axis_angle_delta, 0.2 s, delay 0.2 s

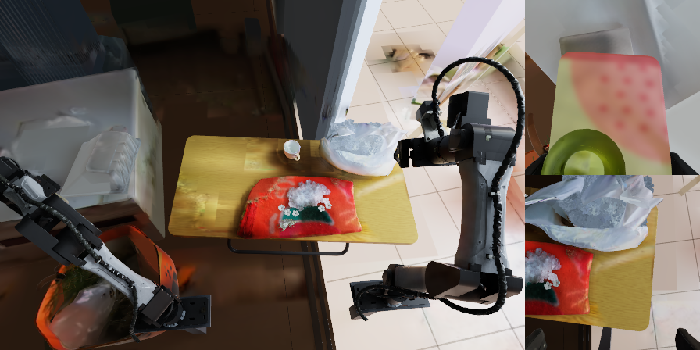R 270 -350 317, 49 1 -87, 0 -100 -2, 93. L 354 726 96, 31 41 -86, 80 -60 -1, 83. Camera -141 48 968, 51 -2 -86, -8 -100 -2

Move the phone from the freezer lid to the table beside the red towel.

left position: 0.1 -4.9 4.4; rotation: 0.73 -0.61 -0.32 5.8; gripper: 6.0
